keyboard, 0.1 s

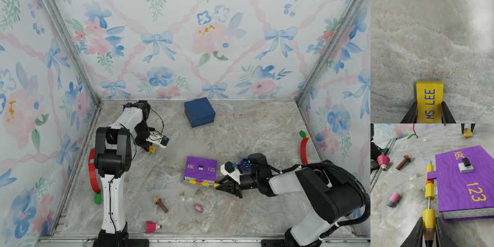R 135 843 343, -91 41 3, 14 25 96, 16. L -174 861 540, 10 99 -7, -31 -3 -95, 30. Camera 881, 0 78 62, 100 0 0

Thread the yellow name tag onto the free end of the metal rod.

R> x7 L> x5
